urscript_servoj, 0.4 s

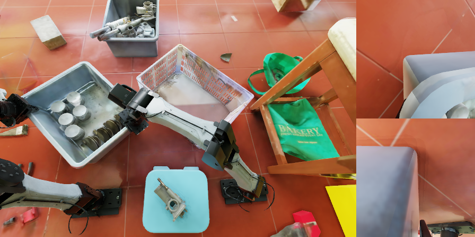R joints 56 137 130 -64 -16 106, 266 165 108, -5 43 -90, -74 -62 -26, 15. L joints 40 105 90 -57 16 -9, 349 537 145, 41 -2 -91, 65 -70 30, 16. Camera 57 0 709, 37 -6 -93, -7 -100 4
servoj([0.9761, 2.3890, 2.2730, -1.1095, -0.2813, 1.8430]) # right
rq_move(215) # right
servoj([0.6907, 1.8241, 1.5713, -0.9941, 0.2784, -0.1518]) # left
rq_move(213) # left

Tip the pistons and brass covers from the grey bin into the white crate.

servoj([0.9769, 2.3228, 2.2896, -1.0942, -0.2886, 1.8417]) # right
rq_move(255) # right
servoj([0.6931, 1.7991, 1.6055, -0.9449, 0.3386, -0.1635]) # left
rq_move(255) # left
